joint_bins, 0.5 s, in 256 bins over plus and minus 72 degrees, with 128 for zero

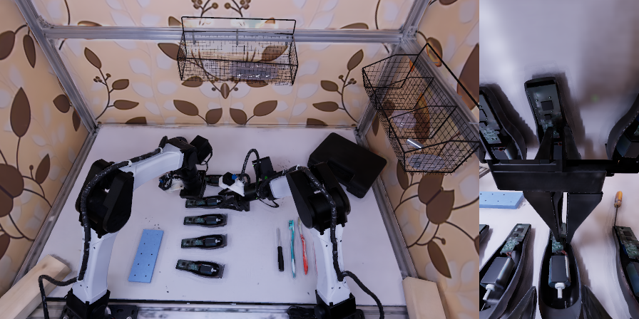R joints 21 125 67 5 -58 -48, 363 -6 30, -2 91 -42, 100 2 -2, 41. L joints -31 125 98 -60 6 -115, 366 72 37, 0 -12 -99, 99 -10 2, 5. Camera -146 -72 862, 64 1 -77, 1 -100 0

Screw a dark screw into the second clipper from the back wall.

128 128 128 128 128 128 98 128 128 129 127 128 148 0
